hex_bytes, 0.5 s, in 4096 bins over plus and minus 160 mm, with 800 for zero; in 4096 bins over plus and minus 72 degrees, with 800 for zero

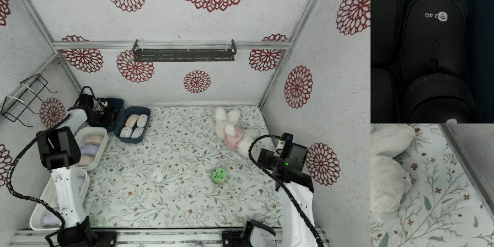R 364 619 330, 28 71 65, 92 -1 -39, 84. L -457 746 646, 12 84 53, 99 -9 -8, 68. Camera 796, 0 77 64, 100 0 0

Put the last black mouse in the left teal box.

80080080080080080010D7EB86237984D7F483510C
